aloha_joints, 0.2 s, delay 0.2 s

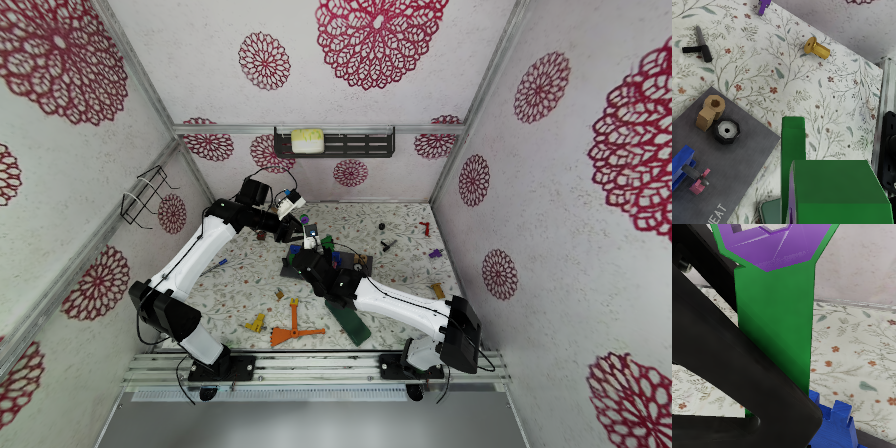R joints 62 83 70 -14 40 25, 288 23 294, 89 30 -34, 29 -95 -8, 18. L joints -22 96 103 -59 49 18, 315 32 322, 6 -85 -53, -87 -30 38, 31. Camera -118 -61 887, 64 -1 -77, -1 -100 0
[-0.391, 1.672, 1.797, -1.024, 0.855, 0.320, 0.36, 1.087, 1.455, 1.219, -0.253, 0.699, 0.435, 0.20]

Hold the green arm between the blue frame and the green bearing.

[-0.406, 1.645, 1.775, -1.002, 0.826, 0.307, 0.00, 1.086, 1.455, 1.219, -0.255, 0.702, 0.438, 0.00]
